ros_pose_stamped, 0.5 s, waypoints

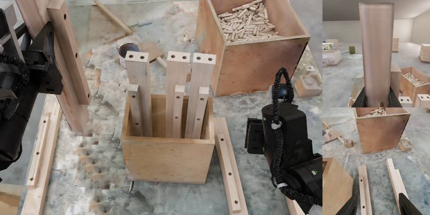R 359 -207 274, 84 -5 -54, -2 -100 6, 60. L 295 206 562, 98 -5 18, -5 -100 0, 28. Camera -71 -8 882, 60 5 -80, 9 -100 0
right_pose: {position: {x: 0.3585, y: -0.2072, z: 0.2744}, orientation: {x: 0.878, y: 0.005, z: 0.477, w: 0.032}}
right_gripper: {position: 0.0600}
left_pose: {position: {x: 0.2953, y: 0.2063, z: 0.5618}, orientation: {x: 0.640, y: -0.014, z: 0.768, w: 0.021}}
left_gripper: {position: 0.0277}

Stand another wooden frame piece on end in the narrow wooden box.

right_pose: {position: {x: 0.3855, y: -0.2660, z: 0.2490}, orientation: {x: 0.946, y: 0.041, z: 0.320, w: -0.001}}
right_gripper: {position: 0.0627}
left_pose: {position: {x: 0.2980, y: 0.2031, z: 0.5579}, orientation: {x: 0.645, y: -0.019, z: 0.764, w: 0.024}}
left_gripper: {position: 0.0000}
